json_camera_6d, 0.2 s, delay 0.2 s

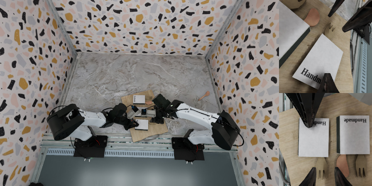R 77 167 939, -46 43 78, 3 -87 50, 32. L -16 205 944, 79 35 50, 37 38 -85, 0. Camera 960, 2 -50 -87
{"right": {"position": [0.077, 0.167, 0.939], "rotation": [-0.887, -0.255, -0.385, 0.034, -0.868, 0.496], "gripper": 0.032}, "left": {"position": [-0.016, 0.205, 0.944], "rotation": [0.487, -0.856, -0.174, 0.367, 0.382, -0.848], "gripper": 0.000}}

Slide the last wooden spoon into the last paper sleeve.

{"right": {"position": [0.165, 0.126, 0.937], "rotation": [-0.810, -0.559, -0.178, 0.438, -0.777, 0.452], "gripper": 0.045}, "left": {"position": [-0.020, 0.205, 0.950], "rotation": [0.492, -0.856, -0.161, 0.395, 0.384, -0.835], "gripper": 0.000}}
